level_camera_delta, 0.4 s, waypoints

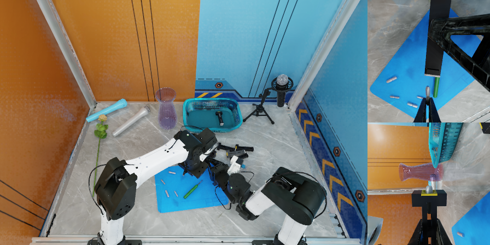R 111 790 446, -48 10 87, 7 99 -7, 16. L 44 781 393, 10 99 13, 76 1 -65, 4. Camera 900, 0 77 64, 100 -1 0

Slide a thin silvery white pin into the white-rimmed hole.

R490500491500497500484 L504501497499502500496
